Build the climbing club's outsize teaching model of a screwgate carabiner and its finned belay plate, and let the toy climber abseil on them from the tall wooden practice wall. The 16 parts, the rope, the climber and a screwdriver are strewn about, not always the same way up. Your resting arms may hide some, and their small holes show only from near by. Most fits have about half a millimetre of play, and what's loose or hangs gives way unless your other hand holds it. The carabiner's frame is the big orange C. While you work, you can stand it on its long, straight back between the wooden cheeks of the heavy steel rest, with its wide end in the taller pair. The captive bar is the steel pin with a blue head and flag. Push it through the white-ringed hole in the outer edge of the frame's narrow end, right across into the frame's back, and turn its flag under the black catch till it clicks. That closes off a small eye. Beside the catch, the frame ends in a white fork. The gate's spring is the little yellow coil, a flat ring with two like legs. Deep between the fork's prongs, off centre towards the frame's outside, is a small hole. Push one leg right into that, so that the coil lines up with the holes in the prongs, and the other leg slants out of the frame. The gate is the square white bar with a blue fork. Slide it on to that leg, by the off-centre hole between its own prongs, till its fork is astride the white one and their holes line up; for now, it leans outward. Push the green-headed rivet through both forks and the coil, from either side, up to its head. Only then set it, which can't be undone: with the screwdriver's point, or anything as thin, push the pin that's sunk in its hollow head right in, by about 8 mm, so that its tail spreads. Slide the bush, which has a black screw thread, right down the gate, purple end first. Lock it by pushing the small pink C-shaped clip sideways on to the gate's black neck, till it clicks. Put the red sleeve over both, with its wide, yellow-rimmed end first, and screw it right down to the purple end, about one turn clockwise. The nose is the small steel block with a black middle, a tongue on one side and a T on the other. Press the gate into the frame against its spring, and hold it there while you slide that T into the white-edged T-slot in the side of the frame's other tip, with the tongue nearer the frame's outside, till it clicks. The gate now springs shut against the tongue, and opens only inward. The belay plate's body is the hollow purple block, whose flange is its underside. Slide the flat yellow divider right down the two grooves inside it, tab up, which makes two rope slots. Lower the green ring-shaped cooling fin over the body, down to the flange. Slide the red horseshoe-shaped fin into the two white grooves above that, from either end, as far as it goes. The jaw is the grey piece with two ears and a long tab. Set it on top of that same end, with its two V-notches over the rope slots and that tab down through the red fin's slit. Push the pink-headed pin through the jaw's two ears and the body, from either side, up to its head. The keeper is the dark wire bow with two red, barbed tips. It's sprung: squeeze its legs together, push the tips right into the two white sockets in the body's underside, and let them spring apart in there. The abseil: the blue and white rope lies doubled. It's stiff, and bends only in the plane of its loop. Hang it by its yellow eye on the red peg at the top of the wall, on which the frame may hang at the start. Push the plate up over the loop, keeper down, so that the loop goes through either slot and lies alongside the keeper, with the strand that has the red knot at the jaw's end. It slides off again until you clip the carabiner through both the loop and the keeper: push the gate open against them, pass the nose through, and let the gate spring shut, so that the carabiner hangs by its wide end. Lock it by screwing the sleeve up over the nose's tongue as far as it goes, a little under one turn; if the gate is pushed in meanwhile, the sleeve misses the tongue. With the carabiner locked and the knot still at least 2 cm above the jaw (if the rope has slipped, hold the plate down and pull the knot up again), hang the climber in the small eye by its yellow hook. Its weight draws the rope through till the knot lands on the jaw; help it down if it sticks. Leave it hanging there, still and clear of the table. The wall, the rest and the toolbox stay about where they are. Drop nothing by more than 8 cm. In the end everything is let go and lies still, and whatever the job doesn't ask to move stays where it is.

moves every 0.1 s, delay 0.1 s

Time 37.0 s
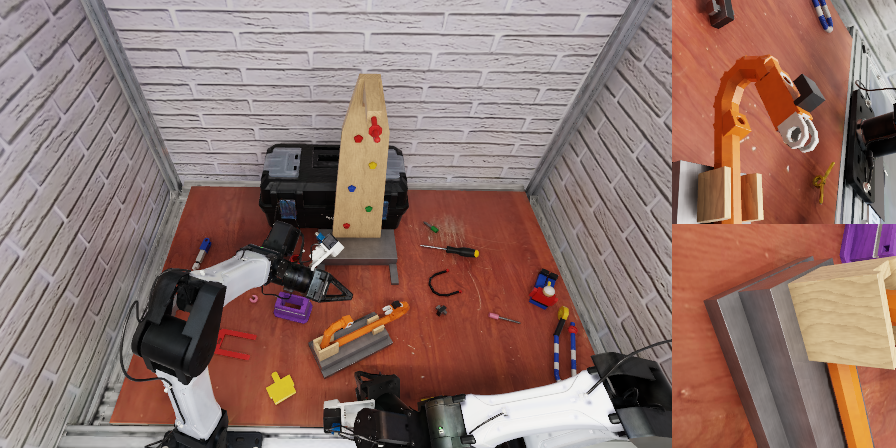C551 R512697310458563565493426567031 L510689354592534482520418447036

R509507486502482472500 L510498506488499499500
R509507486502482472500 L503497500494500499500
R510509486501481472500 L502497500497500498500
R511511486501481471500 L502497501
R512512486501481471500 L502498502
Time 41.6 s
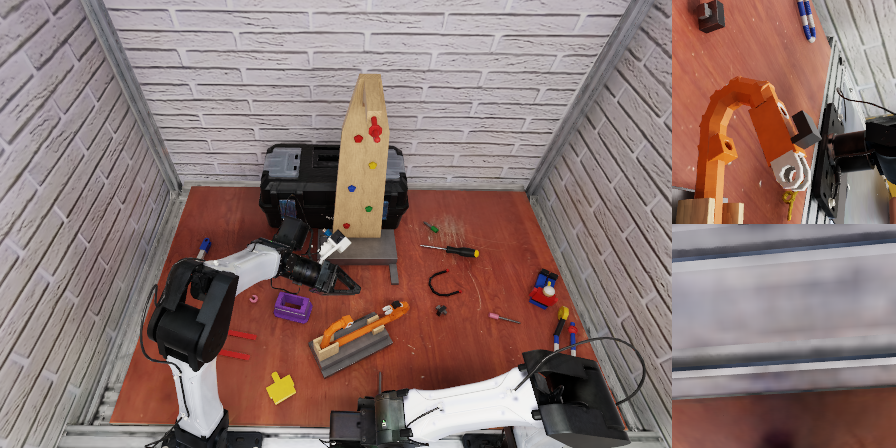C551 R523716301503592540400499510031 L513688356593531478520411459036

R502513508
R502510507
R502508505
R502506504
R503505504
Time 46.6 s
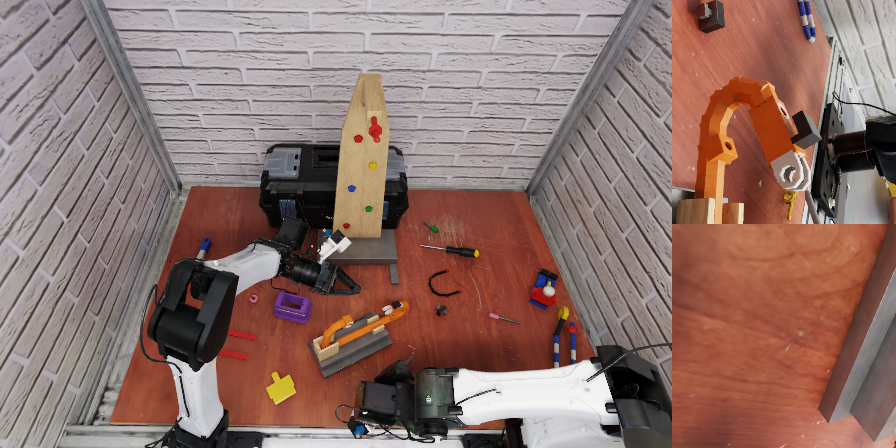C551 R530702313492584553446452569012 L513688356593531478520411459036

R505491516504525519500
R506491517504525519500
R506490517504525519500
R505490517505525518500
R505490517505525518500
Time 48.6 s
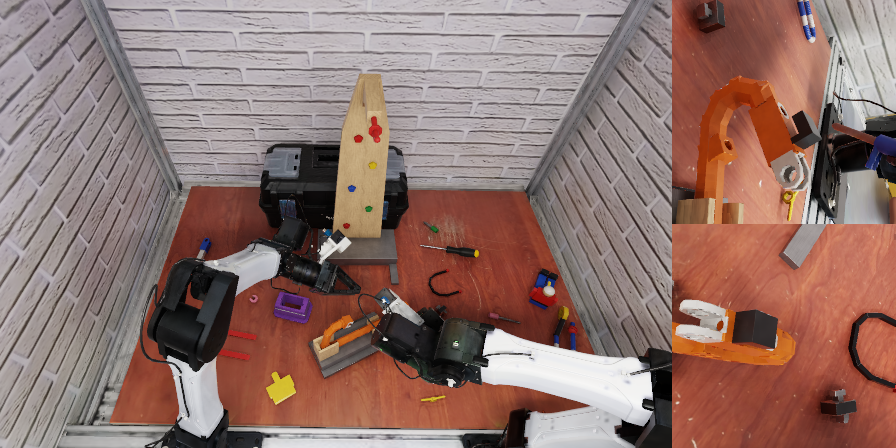C551 R542682337507571570574449544012 L513688356593531478520411459036

R506484519507525518500
R506487519507525518500
R505488518507525517500
R505490517507524517500
R504491516507523516500
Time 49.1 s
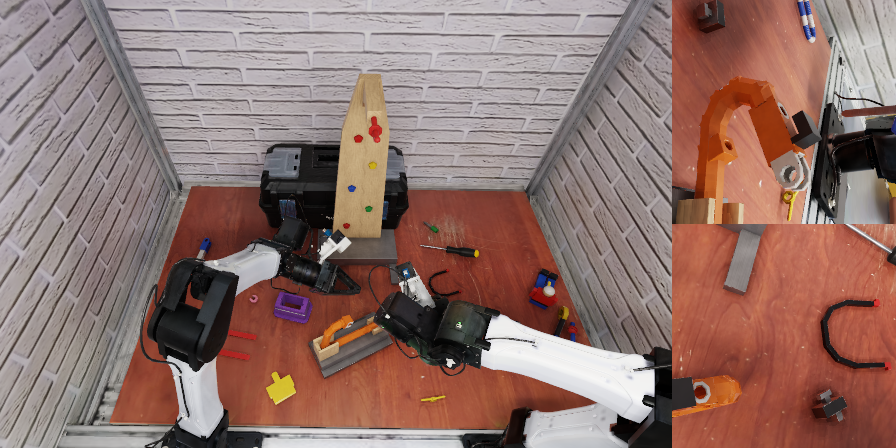C551 R545677343514569571592464517012 L513688356593531478520411459036

R503492515507522515500
R502493514507520514500
R502494514507518513500
R502495513507517512500
R502495513506516511500
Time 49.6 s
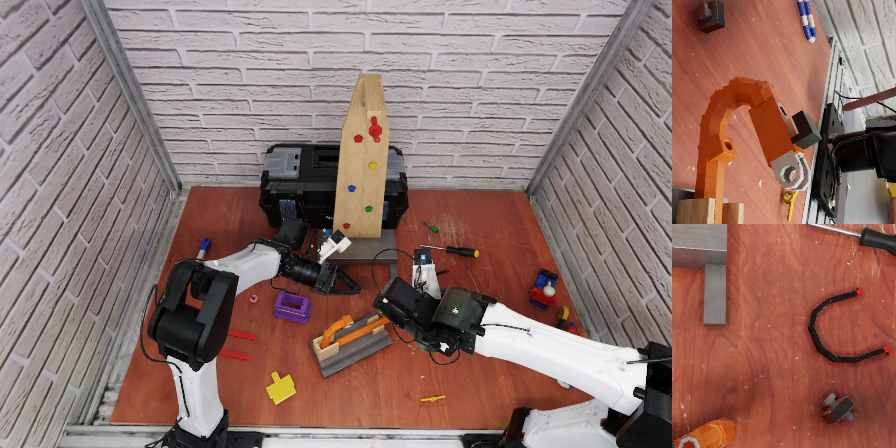C551 R547675347519568571598480493012 L513688356593531478520411459036

R500496512506516511500
R500496512506515510500
R500497511506515510500
R500498512506514510500
R500498512506514510500
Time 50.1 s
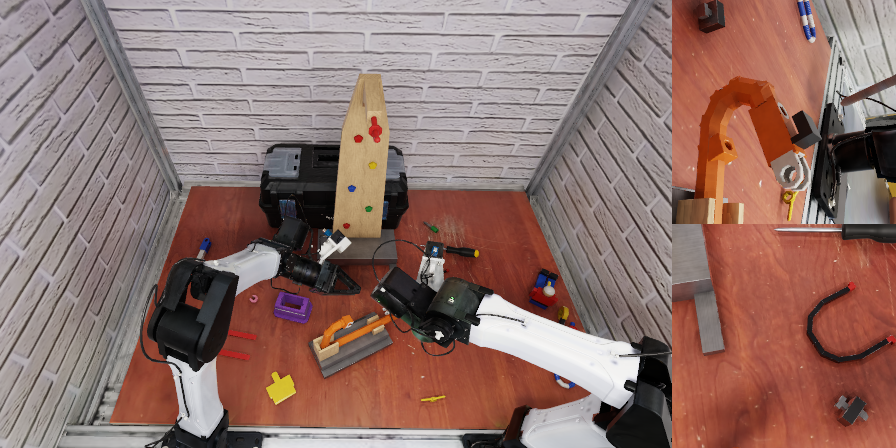C551 R548673349523568569597492476012 L513688356593531478520411459036

R499498511506514509500
R498499511505514509500
R498500511505514509500
R499500511505514509500
R499501511505514510500
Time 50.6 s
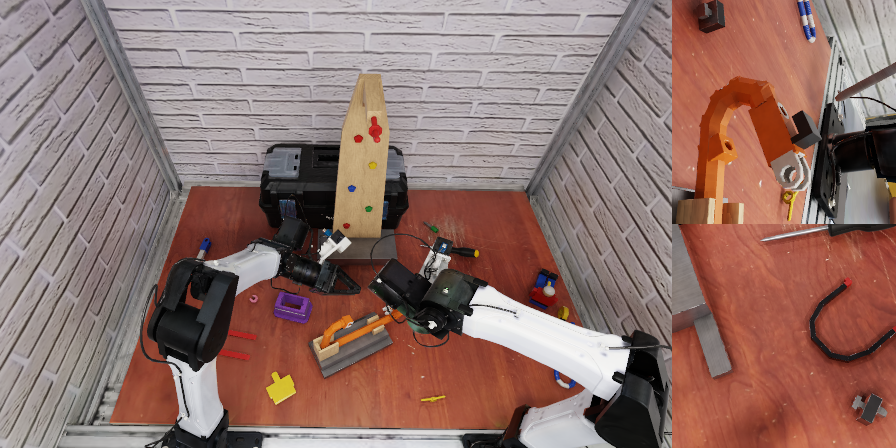C551 R548673352526569568592504461012 L513688356593531478520411459036

R498501511505514510500
R497502510505514510500
R496505508504511508500
R495508506503508506500
R495510504503506504500
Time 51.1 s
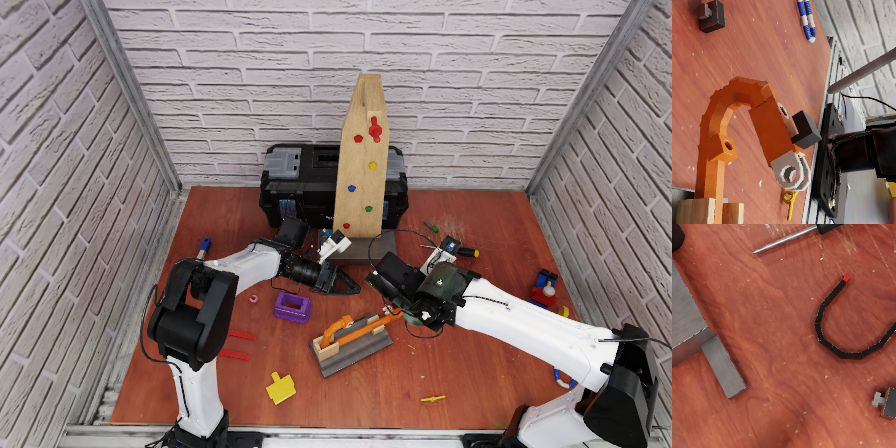C551 R548673354528569566585515449012 L513688356593531478520411459036

R494512504502505503500
R494513504502504502500
R495512504502503502500
R496510503502502501500
R497508503
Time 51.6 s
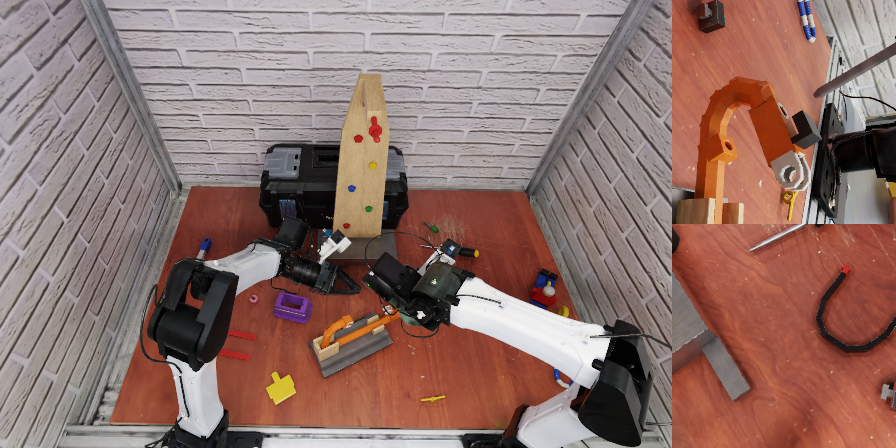C551 R547675355529569566581518445012 L513688356593531478520411459036

R497508503
R497508503
R497508503
R498507502
R499504501
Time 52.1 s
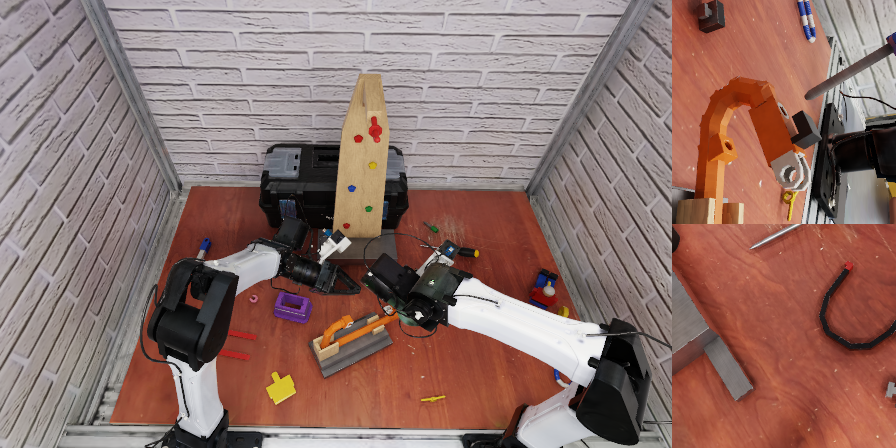C551 R547677355529569566581519444012 L513688356593531478520411459036

hold
hold
hold
hold
hold
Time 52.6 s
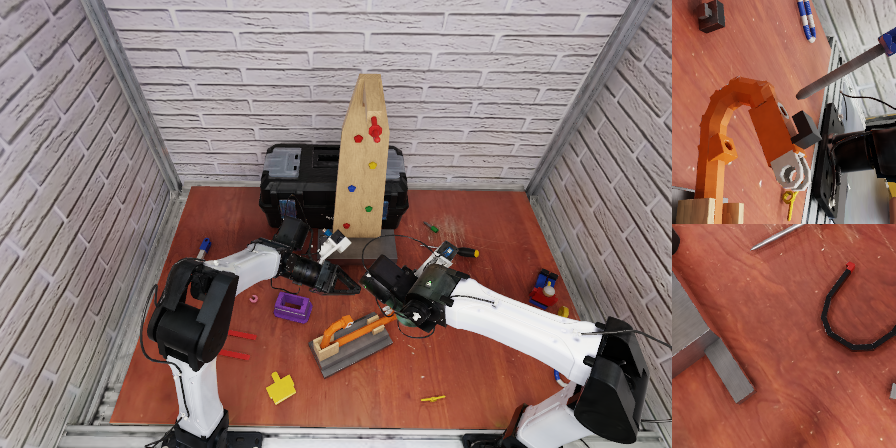C551 R546677355530569566581519444012 L513688356593531478520411459036

hold
hold
L489494494506499501500
L477487488513498503500
L472484485515497503500
L467477481519496503500
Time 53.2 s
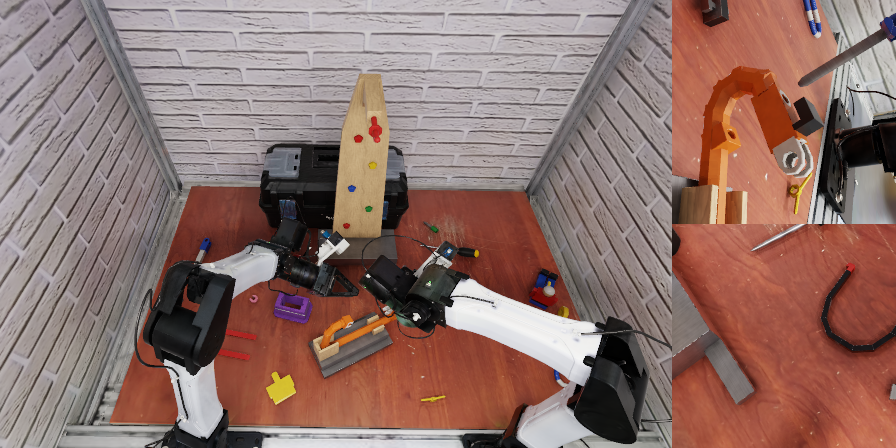C551 R546677355530568567581519444012 L511687354592533480521413455036

L467477479521496503500
L471484479518497504500
L472483476520497504500
L472482473522496505500
L473484467525495506500
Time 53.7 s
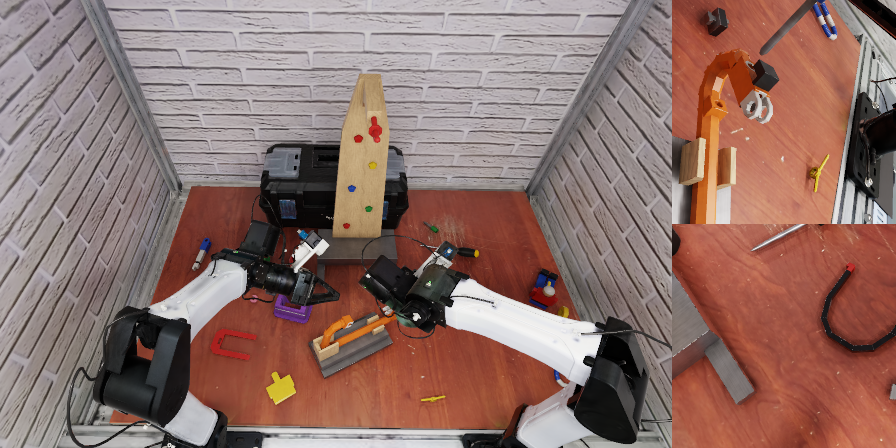C551 R546677355530568567581519444012 L500678347592539494526428436036

L477483467527494506500
L485491472526494505500
L490499479524494505500
L495506488522494505500
L498508493521495505500
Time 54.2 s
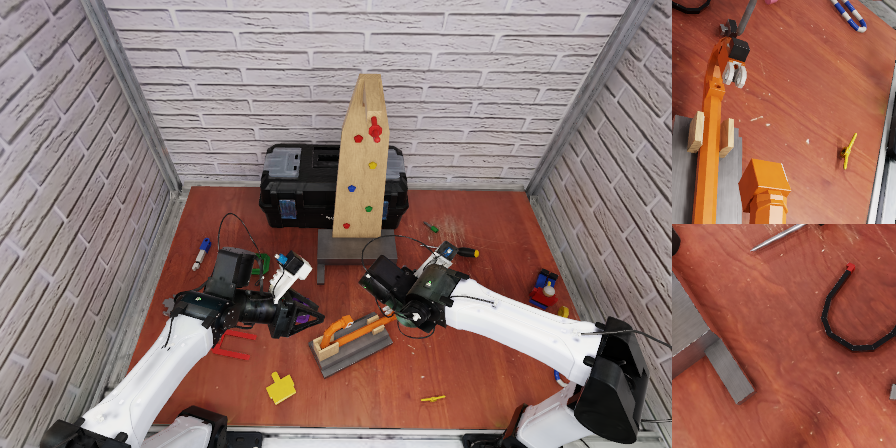C551 R546677355530568567581519444012 L493672333590543512534453418036

L500509498519494504500
L500508500519494503500
L500508502518494502500
L500508504517494501500
L501508505516494501500
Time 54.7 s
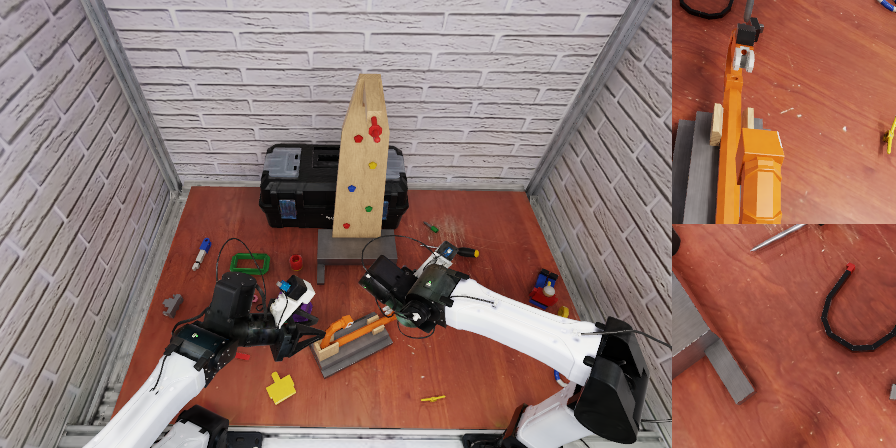C551 R546677355530568567581519444012 L493677329587544524538473411036

L501508505516494501500
L500506506516494500500
L499504506515494500500
L499502507513495499500
L500502507513496499500
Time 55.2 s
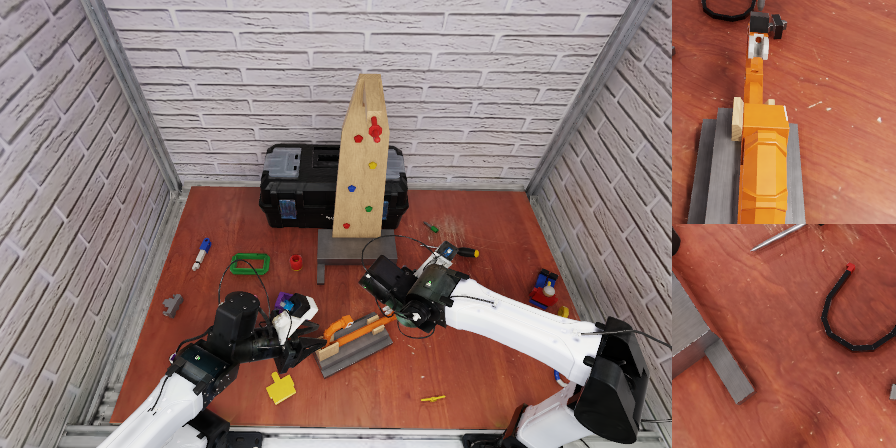C551 R546677355530568567581519444012 L494682328584543532541487410036

L500503506513496499500
L500503505513496500500
L500500505512496499500
L499496506510497499500
L499495506507497499500
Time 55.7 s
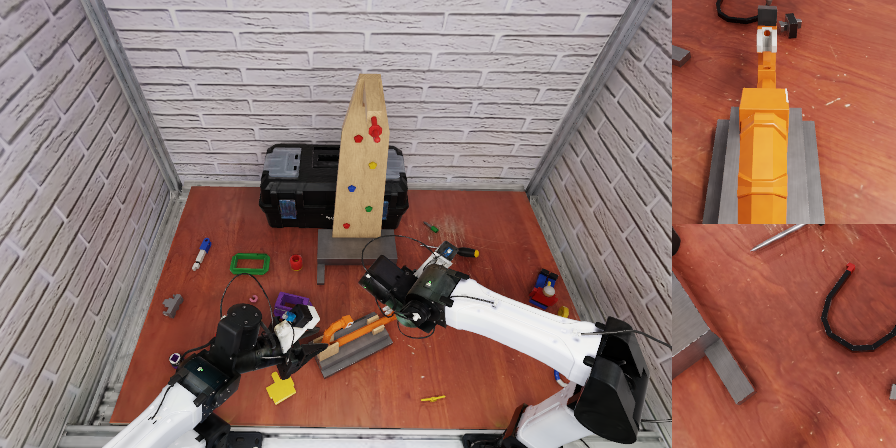C551 R546677355530568567581519444012 L494685327583541538543496410036

L499495505506498499500
L500495505505498498500
L500495504505499498500
L500495503504499498500
L500497502
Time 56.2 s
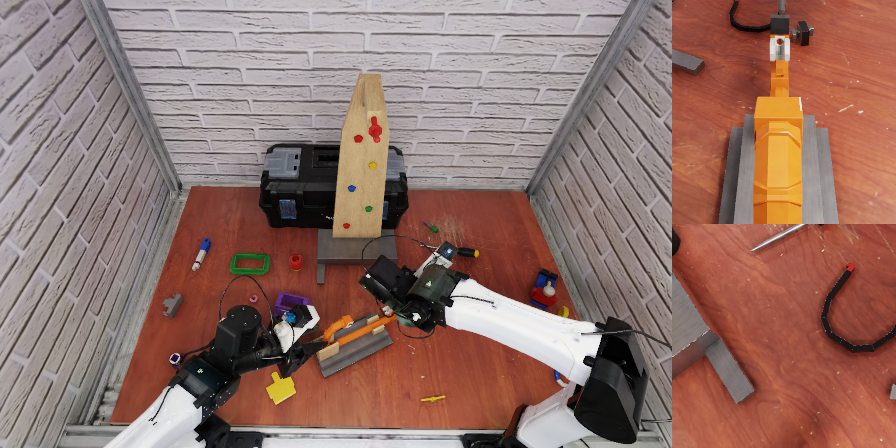C551 R546677355530568567581519444012 L494685329583539541545499411036

hold
hold
hold
hold
hold
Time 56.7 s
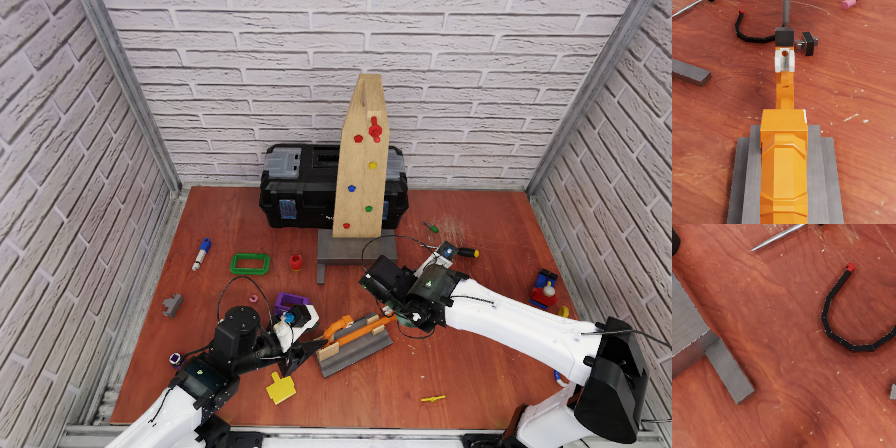C551 R546677355530568567581519444012 L494684329583537542545501411036

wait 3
L505504502
L509506505
L512506506
L509503506
L507498506
L507496506501499498500
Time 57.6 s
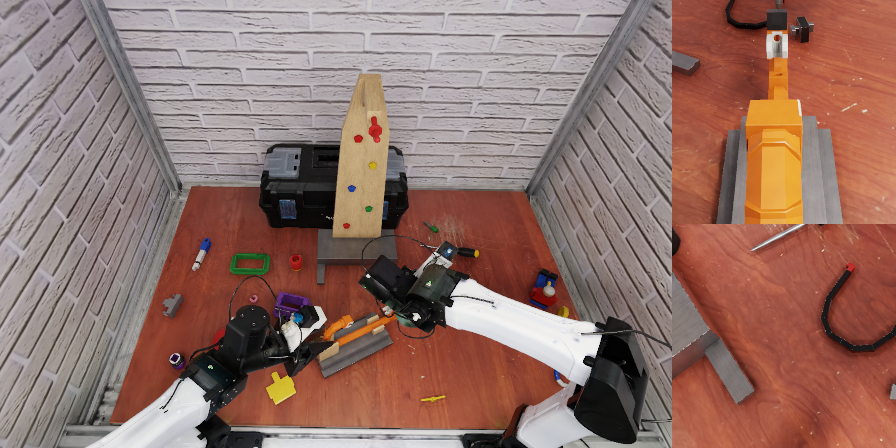C551 R546677355530568567581519444012 L497687330582540541544500410036

L508498506
L509499506
L509498507
L508496506500498497500
L506493505501498497500
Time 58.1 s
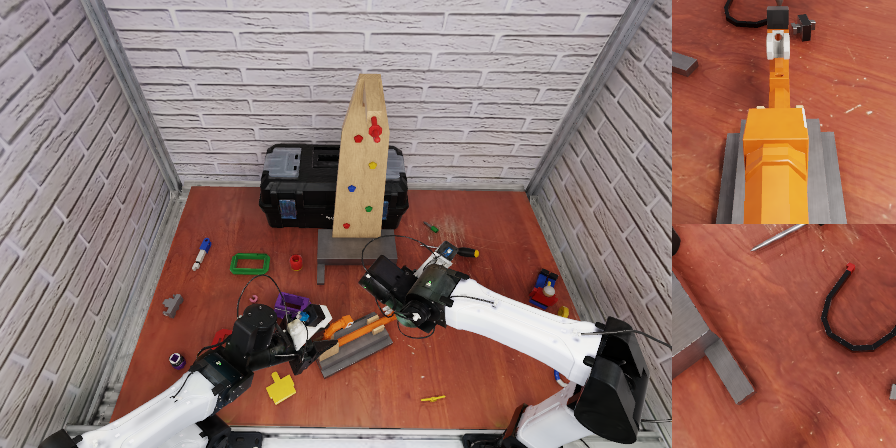C551 R546677355530568567581519444012 L499689331582540540544501410036

L504492504501499497500
L502494503
L502496502
L502496502
L501496502
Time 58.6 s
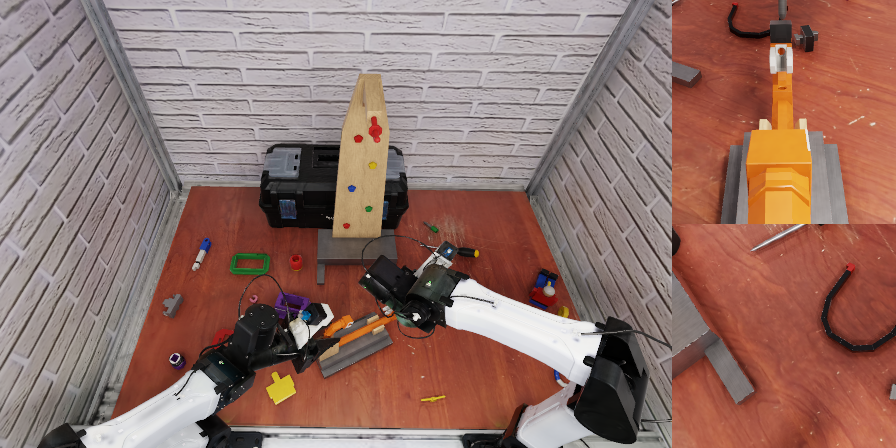C551 R546677355530568567581519444012 L500688332583539541544501410036

L501496501
L501496501
L501496501
L501496501
L501496501
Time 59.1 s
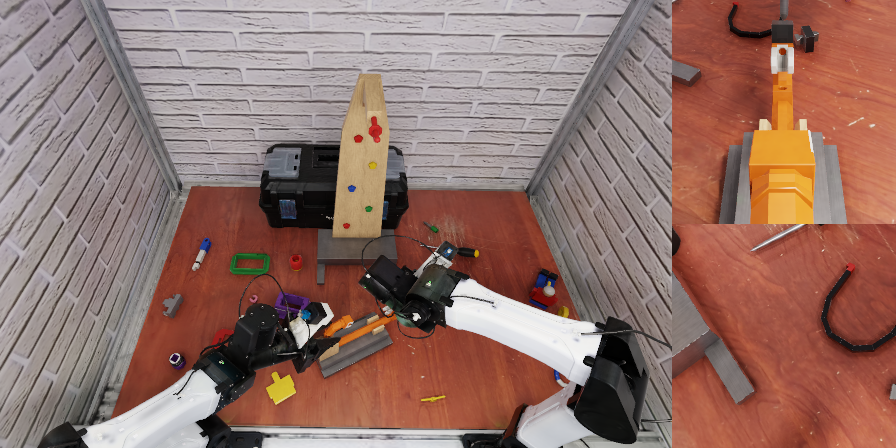C551 R546677355530568567581519444012 L500688332583539541545500411036

L501497501
L500498501
L500499500
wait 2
L501500499500500500494
L501500499500500500494
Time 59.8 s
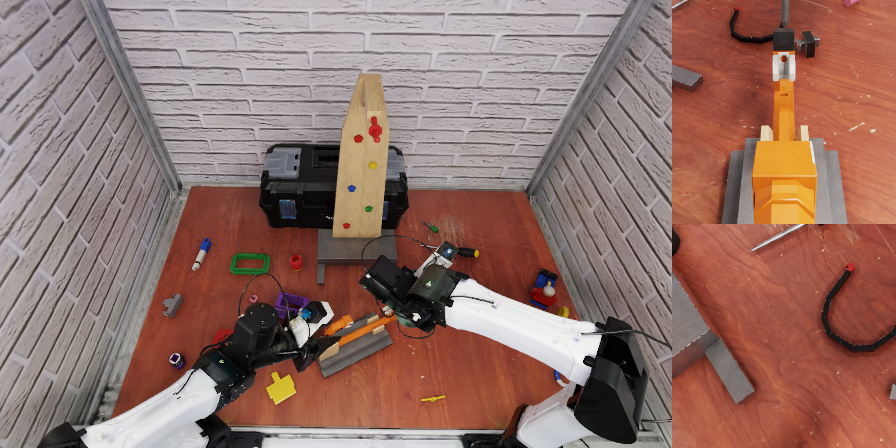C551 R546677355530568567581519444012 L500688333583538542545500411035

L500500499500500500488
L500500500500500500488
L500500500500500500488
L500500500500500500488
L500500500500500500490
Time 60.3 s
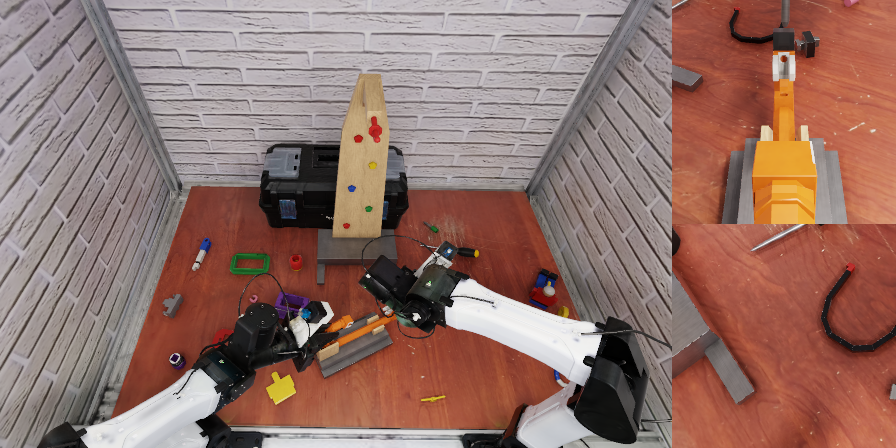C551 R546677355530568567581519444012 L500688333583538542545500411017

L500500500500500500491
L500500500500500500494
L500500500500500500494
L500500500500500500504
hold
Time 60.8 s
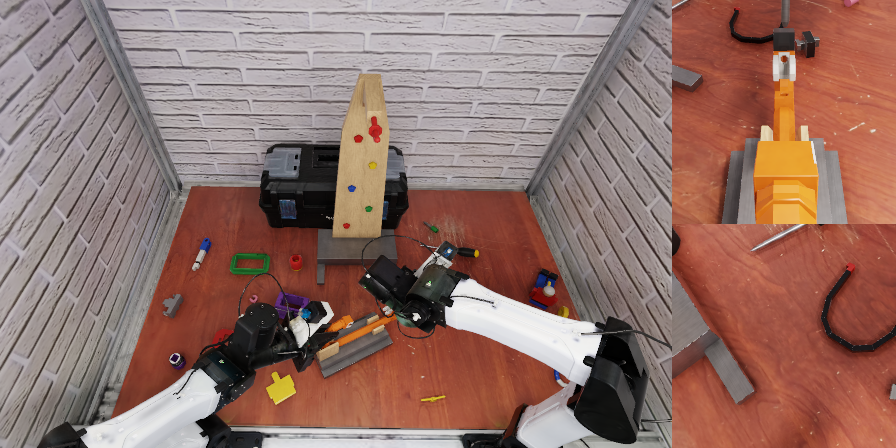C551 R546677355530568567581519444012 L500688333583538542545500411016

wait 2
R499501501499500501500
R498502502498500502500
R498504502498500502500
R497504502
R498503502
R498502502
R499501502
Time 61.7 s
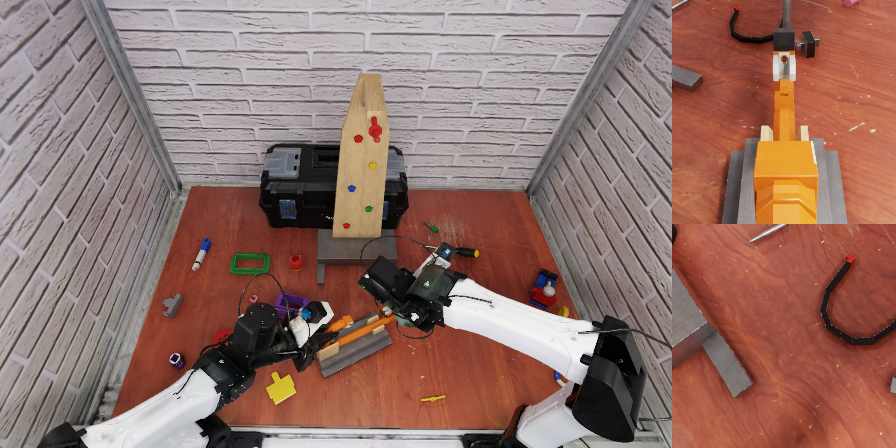C551 R546678355529570565581518444012 L500688333583538542545500411016

R499500502
R500500502
R500500502
hold
hold
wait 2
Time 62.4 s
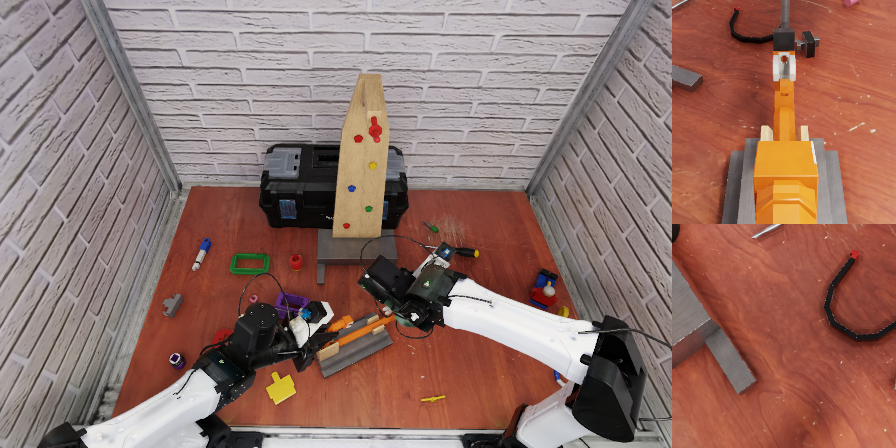C551 R545678355528570565581519444012 L500688333583538542545500411016

hold
hold
hold
hold
R499499500
R499499501
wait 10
R499502499
R498503498499499500500
R497504498
R497505498
R497506498
R498507498
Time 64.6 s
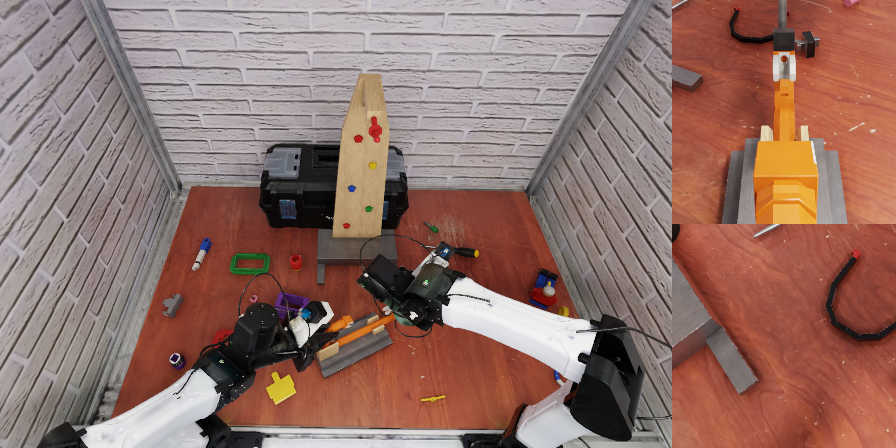C551 R545679356529570565581519444012 L500688333583538542545500411016

R498507498
R498508497
R498508497
R499508496
R499508496
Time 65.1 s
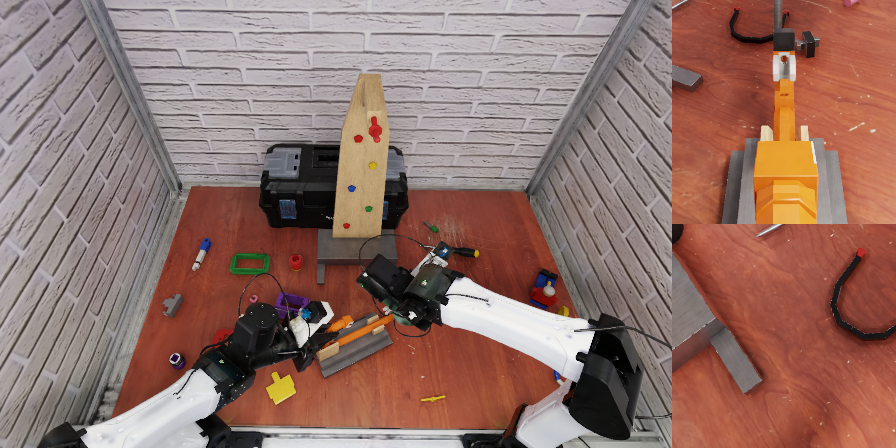C551 R544679356528570565581520444012 L500688333583538542545500411016

R499507496
R500508496
R500507496
R500500500500500500500
R500500500500500500500
hold
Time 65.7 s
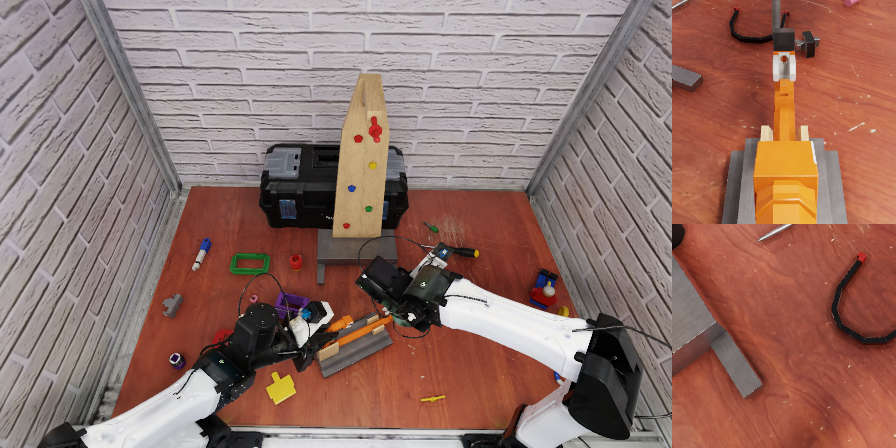C551 R545679356529569566581520444012 L500688333583538542545500411016

hold
R501500499
R503500499498500500500
R503499499
R503499498
R503499499
R502498499
R502498499
R502498499
R502498499
R501499499
R501499498
R501498498
R501498498
R501498499
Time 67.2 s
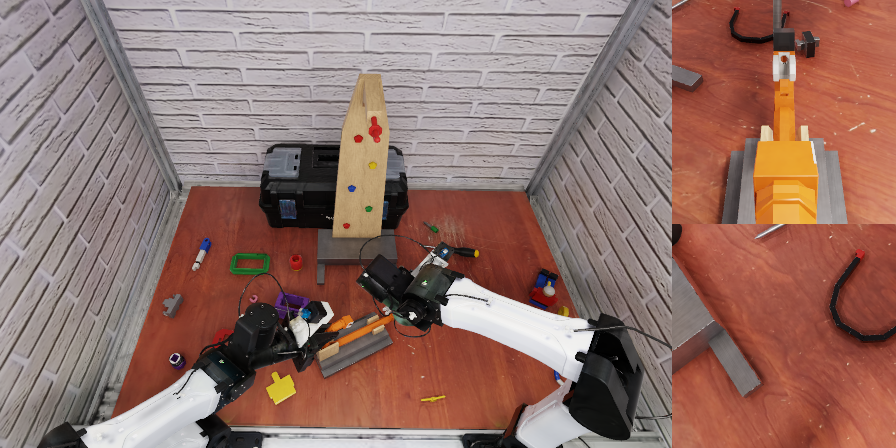C551 R545679356528570565580520444012 L500688333583538542545500411016

hold
R500498501
R500496503
R500496503
R500496503
R500496503
R500496503
R500496503
R500496503
R500497502
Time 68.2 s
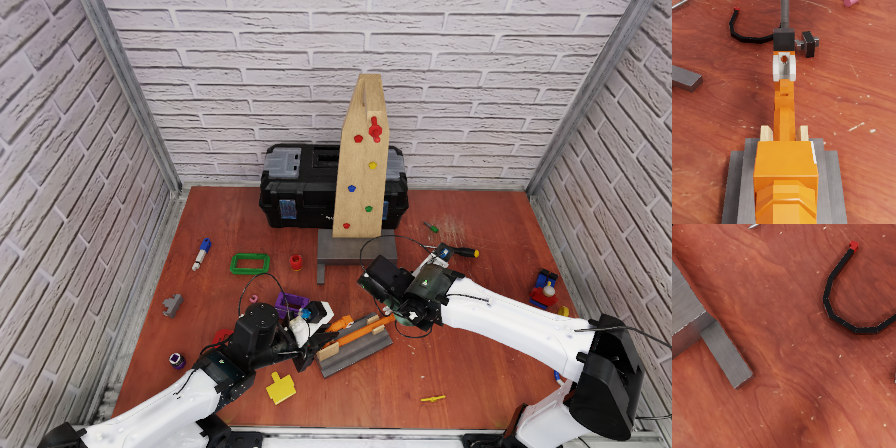C551 R545680355528572564581518444012 L501688333583538541545500411016

R500497502
R500497502
R500498501
hold
hold
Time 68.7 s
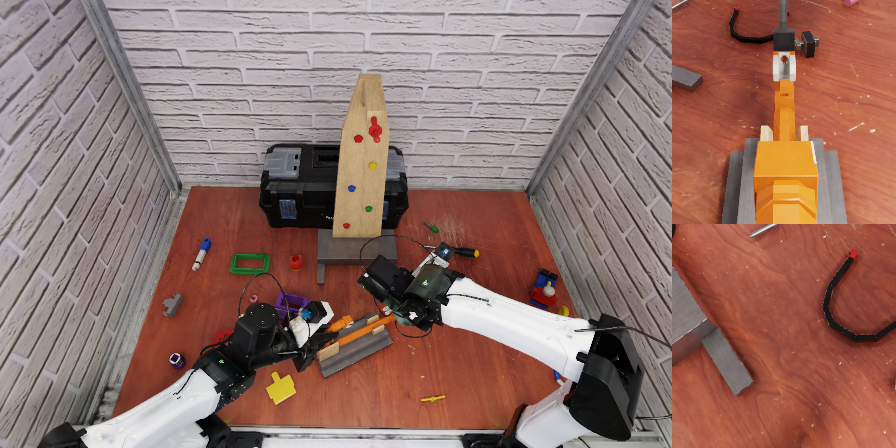C551 R546679356529570565581518444012 L501688333583538541545500411016

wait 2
R498500499
R497499498
R497499498
R497500498
R499502498
R500502498
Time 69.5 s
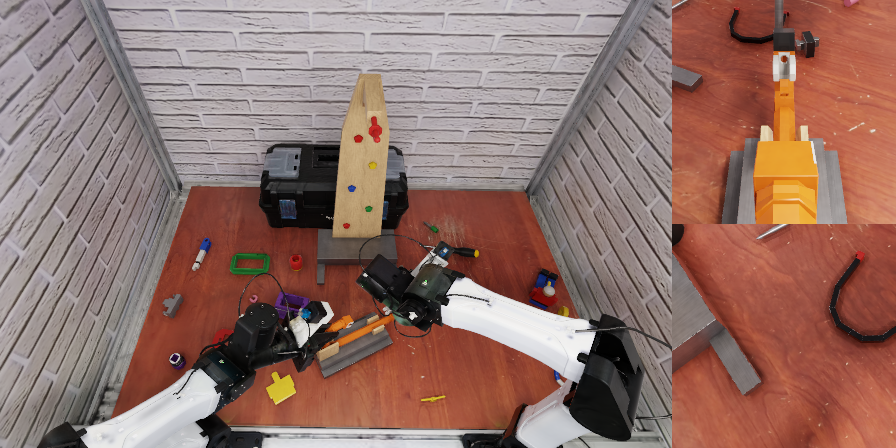C551 R545679356528570566581519445012 L501688333583538541545500411016

R500502498
R500502498
R500502498
R500502499
R501502499
R500502499
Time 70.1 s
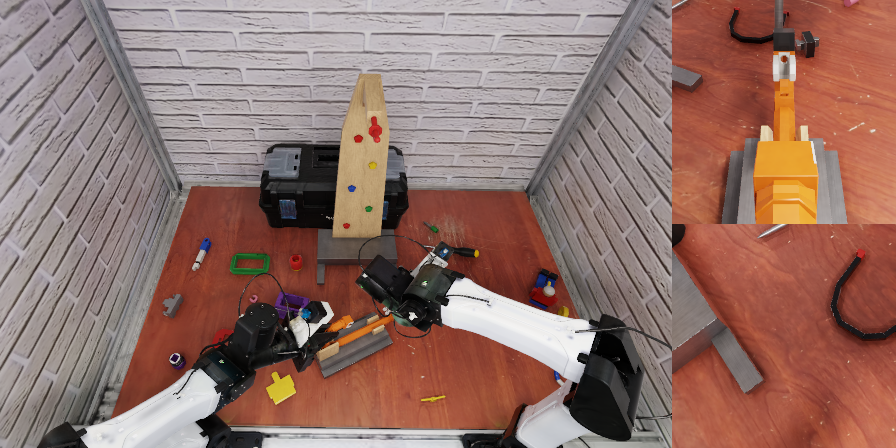C551 R544678356528570566581520444012 L501688333583538541545500411016

R500502499
R500502500
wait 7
R501502500
R501502499
R502502499
R502502499
R502502499
R502502499
R502502499
R502502499
R502502499
R502502499
R502502499
hold
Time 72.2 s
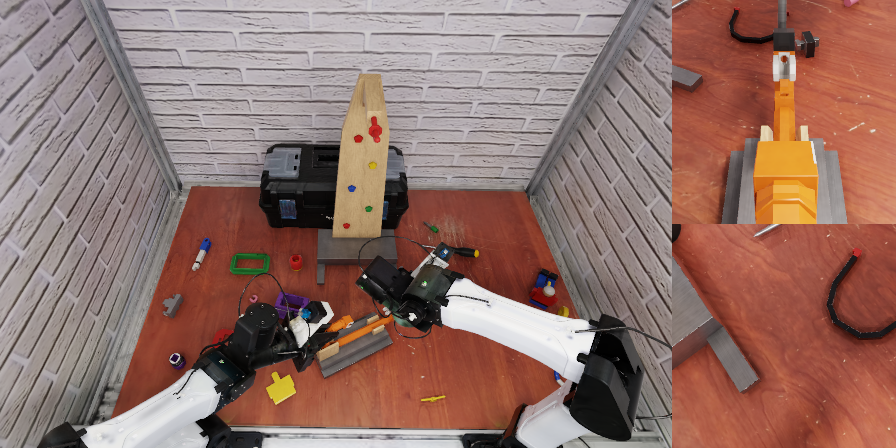C551 R545679355529570565581519444012 L501688333583538541545500411016

hold
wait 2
R499500499500499501500
R497501499
R497502499
R498502499
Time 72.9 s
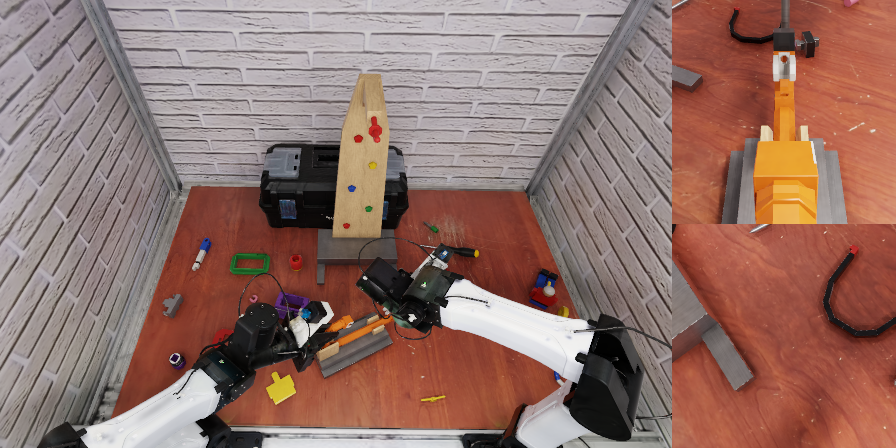C551 R545680355529570565581518444012 L501688333583538541545500411016

R497503499
R497503499
R498502499
R498501499
R498500499
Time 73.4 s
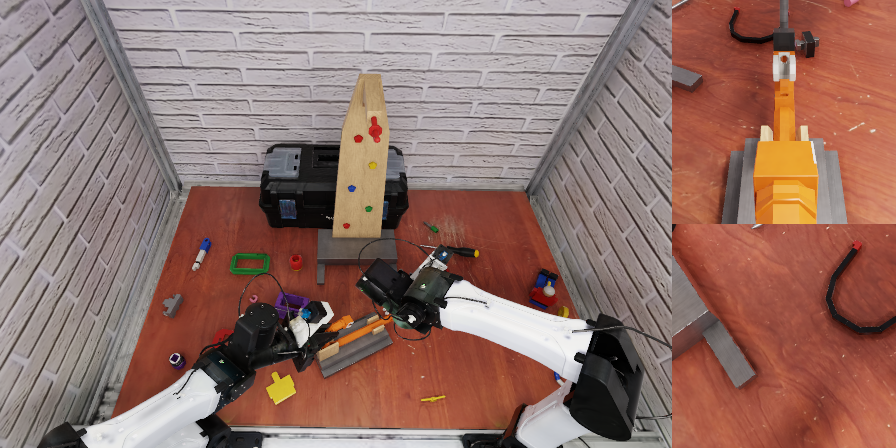C551 R545681355528571565581519444012 L501688333583538541545500411016

hold
R498500499
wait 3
R498503499500500500508
R498506498
R498506499
R497508498
R496509498
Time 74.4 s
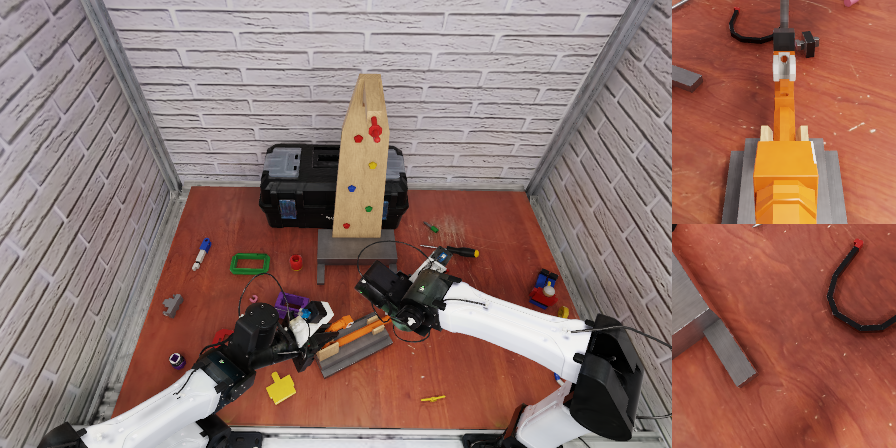C551 R544681355528570566581519445012 L501688333583538541545500411016

R497509498
R496511498
R495513498
R495512498
R495513498
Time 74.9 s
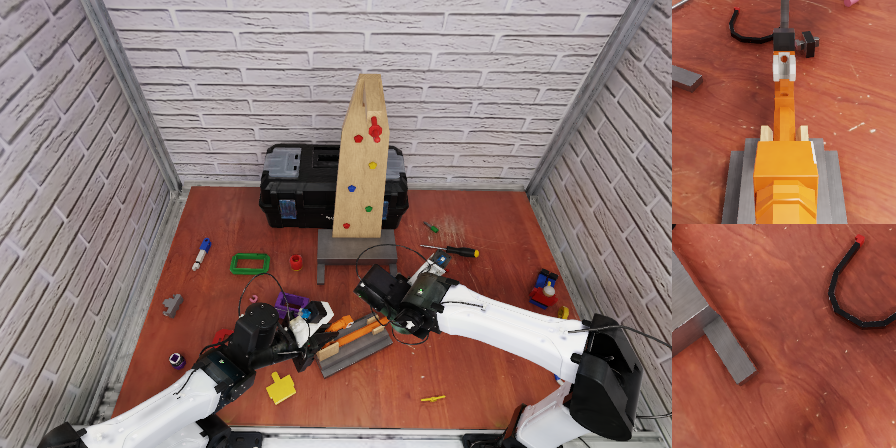C551 R544683354528570566581520445012 L501688333583538541545500411016

R495513498
R495512498
R495513498
R495514498
R495513498
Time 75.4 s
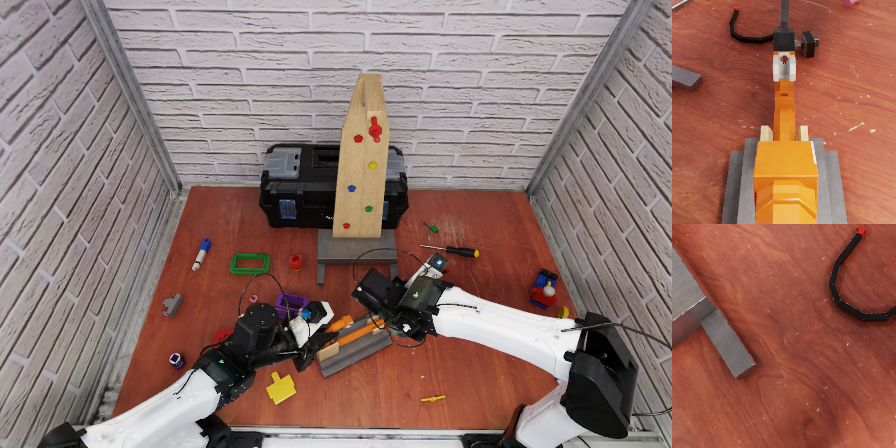C551 R543685354528569566581520445012 L501688333583538541545500411016

R495514498
R495514498
R495513498
R495513498
R495514498
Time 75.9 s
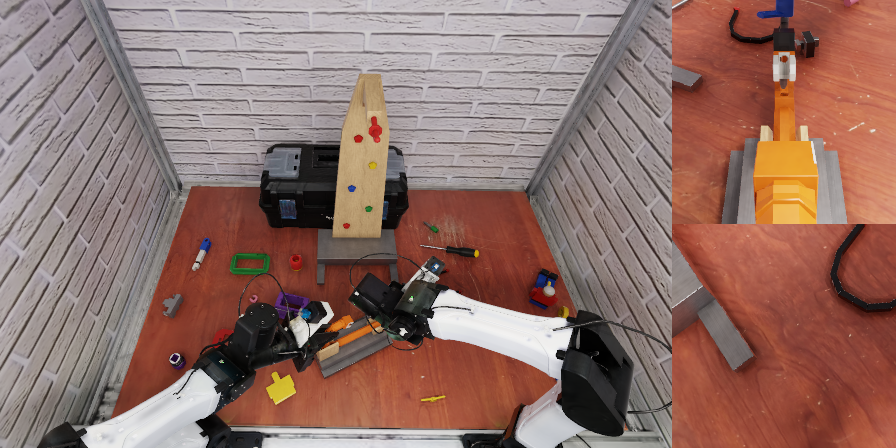C551 R542688354528570566581520445012 L501688333583538541545500411016

R495512498
R495513498
R495514498
R495513498
R494516497
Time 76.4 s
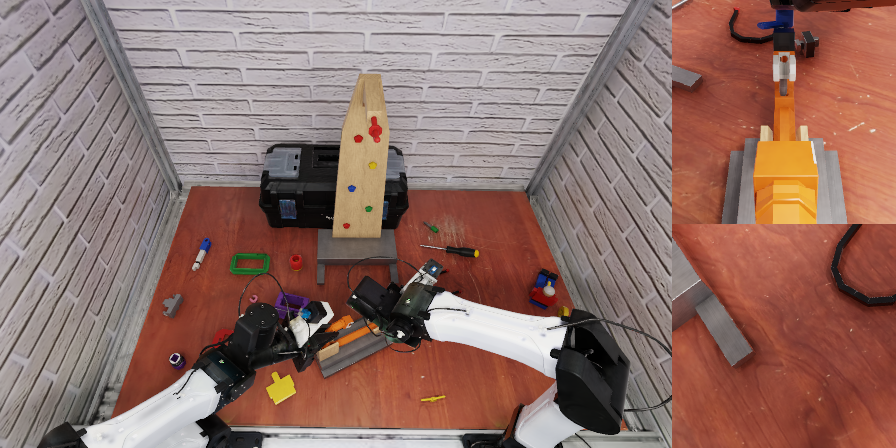C551 R541689353529569566581520445012 L501688333583538541545500411016

R493518497497500501500
R493519497497500501500
R492521497496499501500
R500500500500500500500
hold
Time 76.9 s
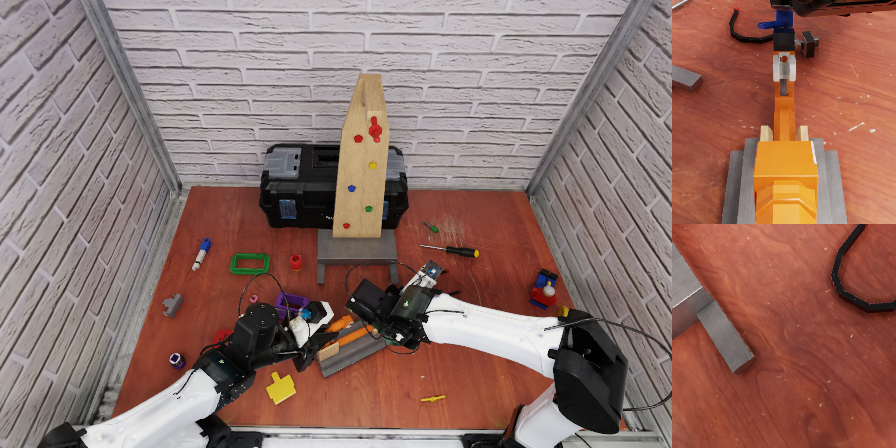C551 R541689353530567568581520445012 L501688333583538541545500411016

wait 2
R498500501497499501500
R498499502495499502500
R496500502495499503500
R495501502496499502500
R496501502498499502500
R497501503
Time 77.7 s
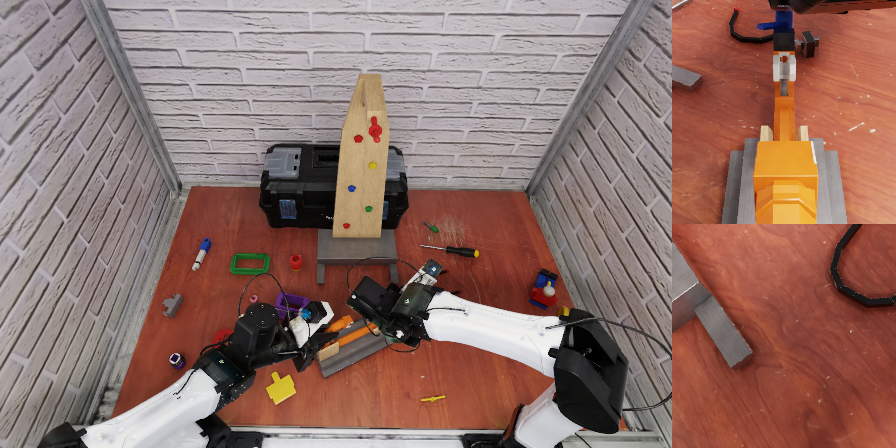C551 R542690354529569566581520444012 L501688333583538541545500411016

R497501502
R499501501
hold
R499501500
R499501499
R499500498
R498500498
R497500498
R496500499
R495500500
R496500500
R497501500
R496502500
R496503500
R496505499
R496506499
R495507499
R495508498
R494510498
R494511498
R493511498
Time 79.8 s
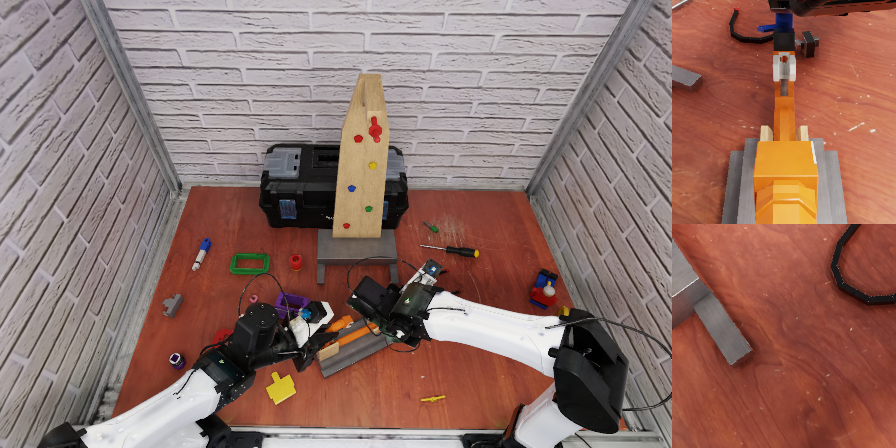C551 R541690353529569566581519445012 L501688333583538541545500411016

R493511498
R494511498
R494511498
R494511498
R494511498
